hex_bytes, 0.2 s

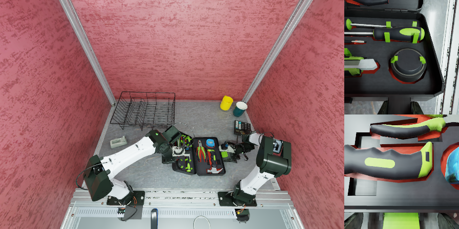R 343 874 360, -62 78 1, -1 -1 100, 85. L 11 742 281, 32 95 -2, 5 -3 -100, 24. Camera 898, 1 78 62, 100 -1 0

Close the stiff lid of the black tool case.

8037FE8038008008002307E680C81A8047867EBFFF
